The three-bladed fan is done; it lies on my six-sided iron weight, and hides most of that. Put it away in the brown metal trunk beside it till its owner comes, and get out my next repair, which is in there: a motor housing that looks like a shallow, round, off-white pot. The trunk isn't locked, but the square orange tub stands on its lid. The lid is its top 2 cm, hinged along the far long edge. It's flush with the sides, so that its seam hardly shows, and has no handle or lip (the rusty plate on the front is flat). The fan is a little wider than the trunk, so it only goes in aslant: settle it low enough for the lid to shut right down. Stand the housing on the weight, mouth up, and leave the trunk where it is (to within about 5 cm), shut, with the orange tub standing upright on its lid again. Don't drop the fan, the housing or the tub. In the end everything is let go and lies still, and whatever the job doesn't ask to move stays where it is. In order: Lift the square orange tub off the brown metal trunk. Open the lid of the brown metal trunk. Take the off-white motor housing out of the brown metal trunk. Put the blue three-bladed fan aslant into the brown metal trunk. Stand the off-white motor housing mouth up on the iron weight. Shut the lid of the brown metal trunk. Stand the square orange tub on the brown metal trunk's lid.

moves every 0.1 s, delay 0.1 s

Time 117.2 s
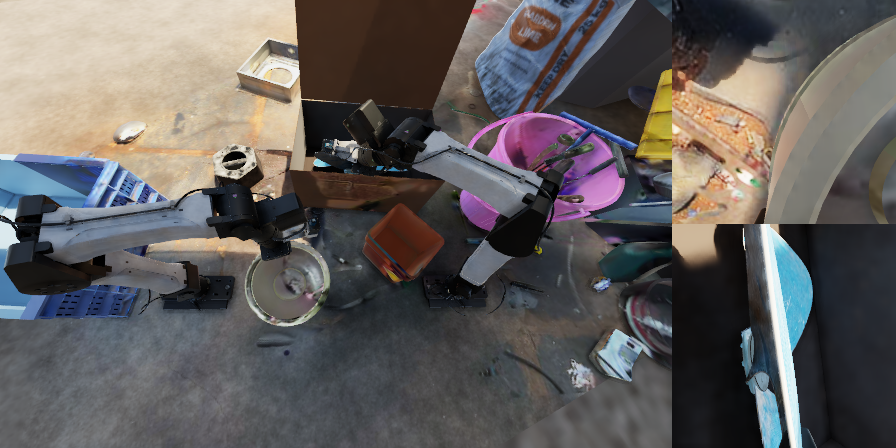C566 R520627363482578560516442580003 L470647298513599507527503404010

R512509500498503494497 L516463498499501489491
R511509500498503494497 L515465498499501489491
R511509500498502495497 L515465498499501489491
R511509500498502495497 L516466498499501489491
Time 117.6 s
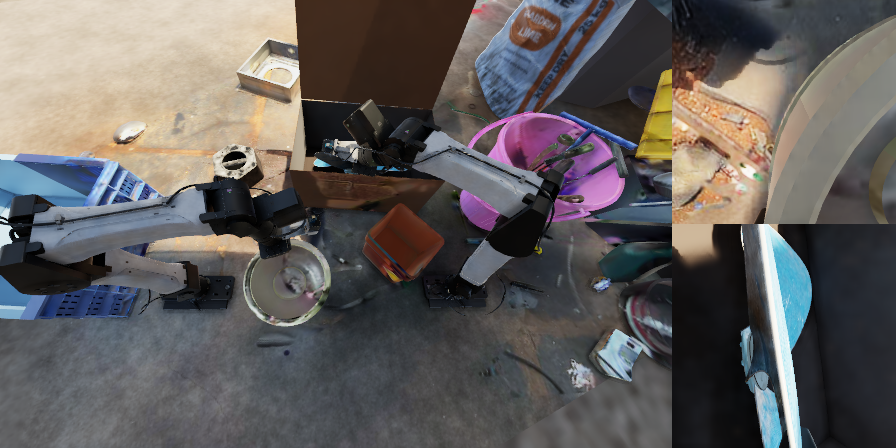C566 R520627363483578560516442580003 L470643298514599507527503404010

R510509499498502495497 L516469498499501489491
R510509500498502495497 L516472498499501489491
R510509500498502495497 L516475498499501489491
R509509500498502495497 L516475498499501489491
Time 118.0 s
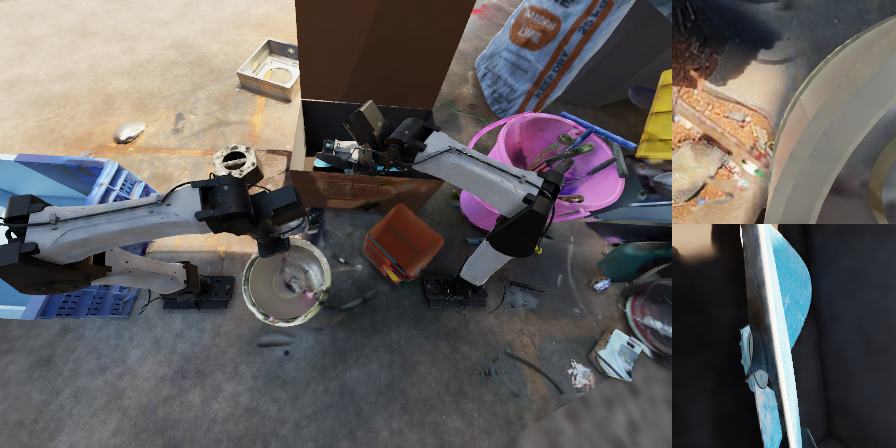C566 R520627363483578560516442580003 L470641298514599508527503404010

R509509500498502495497 L516475498499501489491
R509508500498502496497 L516475498499501489491
R508508500498502496497 L517475498499501489491
R508508500498502496497 L517475498499501489491
R507508500498502496497 L517475499499501489491
R507508500498502496497 L517475499499501488491
R507508500498502496497 L517475499499501488491
R506508500498501497497 L517475498499501488491
R506507500498501497497 L517475498499501489491
R505507500498501497497 L518475498499501488491
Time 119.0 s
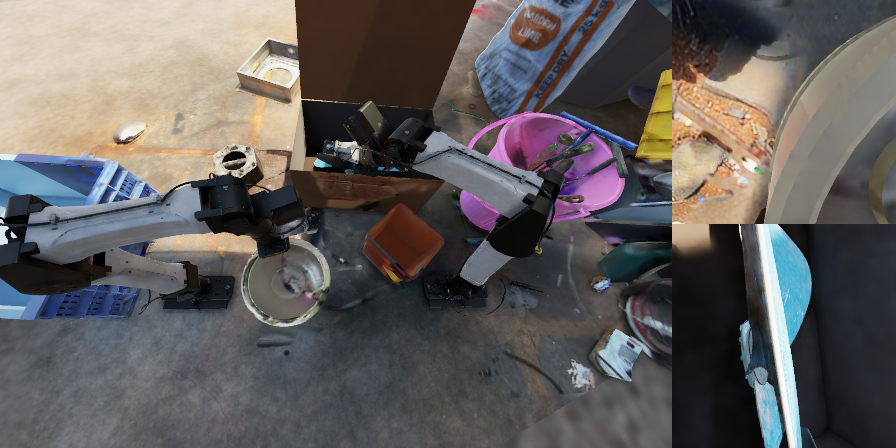C566 R521627363485578561515441580003 L470641298513599507527503404010

R505507500498501497497 L517475498499501488491
R505505502498501497519 L510469506498499487491
R506502504498501498519 L502464514498496485491
R500500504497500500514 L494457521497493482491
R486498501497496505500 L490450522497493480491
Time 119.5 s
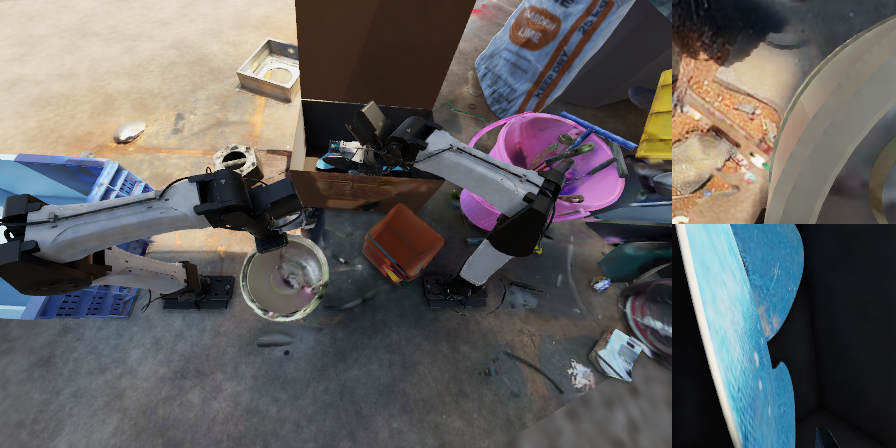C566 R528628365495578562515439578021 L467640302513599508532503405010

R477496499497494508500 L489448519496494479491
R473497498496493509500 L499455509496499481491
R472497495494492511500 L499457507497499480491
R471498492493492512500 L497457509497498479491
